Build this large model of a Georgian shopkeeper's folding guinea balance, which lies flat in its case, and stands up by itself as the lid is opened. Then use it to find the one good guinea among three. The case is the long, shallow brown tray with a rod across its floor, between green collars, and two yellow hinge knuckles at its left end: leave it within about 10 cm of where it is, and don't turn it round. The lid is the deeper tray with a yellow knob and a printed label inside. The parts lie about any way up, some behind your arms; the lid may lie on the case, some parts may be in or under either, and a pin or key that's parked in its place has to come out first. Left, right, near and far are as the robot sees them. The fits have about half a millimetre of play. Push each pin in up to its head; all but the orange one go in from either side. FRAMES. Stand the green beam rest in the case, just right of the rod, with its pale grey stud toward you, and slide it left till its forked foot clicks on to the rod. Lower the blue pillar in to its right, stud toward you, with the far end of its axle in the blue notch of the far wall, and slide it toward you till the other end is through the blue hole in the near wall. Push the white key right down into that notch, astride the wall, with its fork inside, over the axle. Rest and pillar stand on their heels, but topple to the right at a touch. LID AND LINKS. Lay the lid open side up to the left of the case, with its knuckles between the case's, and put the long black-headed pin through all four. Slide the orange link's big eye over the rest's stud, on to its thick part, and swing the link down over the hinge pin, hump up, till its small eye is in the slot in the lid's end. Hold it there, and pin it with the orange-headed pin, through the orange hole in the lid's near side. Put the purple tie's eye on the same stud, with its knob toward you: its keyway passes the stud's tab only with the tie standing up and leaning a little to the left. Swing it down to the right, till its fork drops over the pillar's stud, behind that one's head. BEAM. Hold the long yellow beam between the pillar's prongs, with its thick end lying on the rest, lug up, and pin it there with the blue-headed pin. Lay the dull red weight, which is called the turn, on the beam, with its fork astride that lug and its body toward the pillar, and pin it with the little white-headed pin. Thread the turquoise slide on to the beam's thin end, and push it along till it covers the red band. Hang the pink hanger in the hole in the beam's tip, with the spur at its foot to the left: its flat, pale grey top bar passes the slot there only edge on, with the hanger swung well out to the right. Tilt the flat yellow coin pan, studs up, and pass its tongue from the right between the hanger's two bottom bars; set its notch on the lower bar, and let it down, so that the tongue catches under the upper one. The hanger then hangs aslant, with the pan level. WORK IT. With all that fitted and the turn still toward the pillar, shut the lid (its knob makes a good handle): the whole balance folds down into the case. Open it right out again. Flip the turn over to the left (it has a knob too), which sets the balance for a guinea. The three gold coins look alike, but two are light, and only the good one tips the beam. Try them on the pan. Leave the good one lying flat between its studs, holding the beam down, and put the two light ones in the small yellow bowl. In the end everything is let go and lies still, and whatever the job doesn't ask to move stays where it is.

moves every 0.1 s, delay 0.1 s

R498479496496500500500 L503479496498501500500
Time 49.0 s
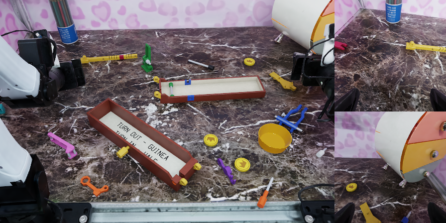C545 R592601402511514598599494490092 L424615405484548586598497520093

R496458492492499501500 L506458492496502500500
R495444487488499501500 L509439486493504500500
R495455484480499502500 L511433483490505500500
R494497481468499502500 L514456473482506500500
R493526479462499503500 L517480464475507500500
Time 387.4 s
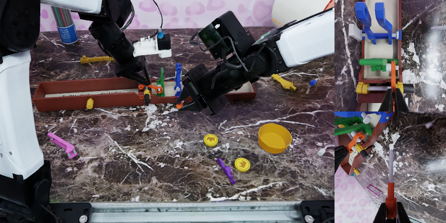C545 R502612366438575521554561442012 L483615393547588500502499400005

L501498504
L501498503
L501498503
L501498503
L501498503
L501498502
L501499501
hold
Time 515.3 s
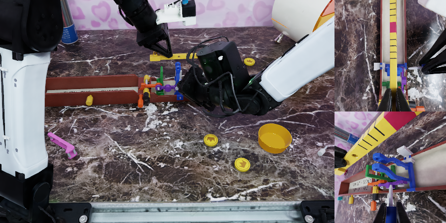C545 R505612388452548573570572498012 L498598400549587501500501400008

R498488503503501503500
R500495501
hold
R501502500
R501502500
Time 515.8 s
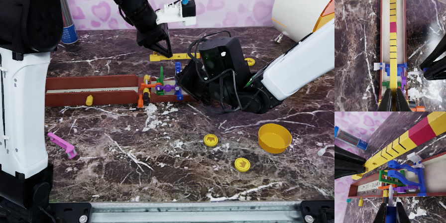C545 R504608389451544575567574500012 L498598400549587501500501400008

R501502500
R501502500
R501503499
R501503499
R501503499
R501503499
R501502500
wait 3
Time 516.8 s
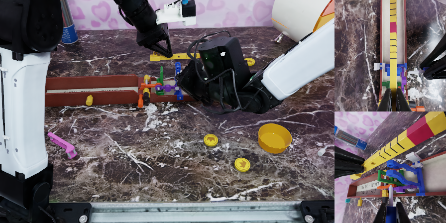C545 R504609389451545575568574500012 L498598400549587501500501400008

hold
L500503500502501500500
L500505499503501500500
L499508498504501501500
L499509498506500501500
L500506499508501501500
L501502501510501500500
L502499503508501500500
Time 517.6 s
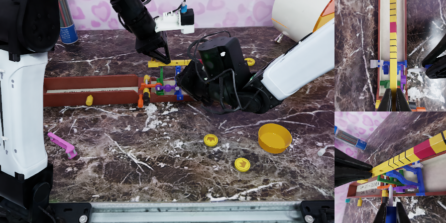C545 R504609389451545575568574500012 L497602399548588504500504400008

L503498502506501499500
L503498501505501500500
L503498499504501500500
L502499498503501500500
L502498498
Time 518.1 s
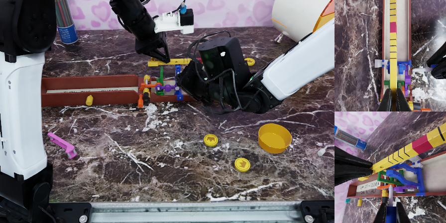C545 R504609389451545575568574500012 L497602400548588507501508400008

L502498498
L502499499
L502499499
hold
hold
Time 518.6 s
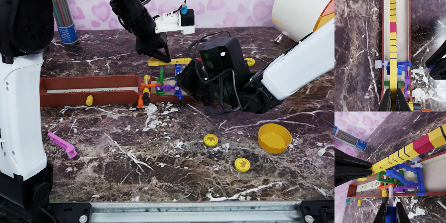C545 R504609389451545575568574500012 L497602399548587508500509400008

hold
hold
L501500500
L502500499501501500500
L502500499
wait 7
L500501500
L500501500502499500500
L500502501
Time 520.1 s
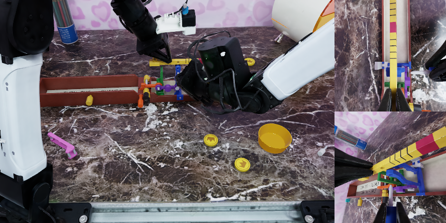C545 R504609389451545575568574500012 L498602399548587509499511401008

L500503501
L501503502
L500505502
L500505501
L500505500
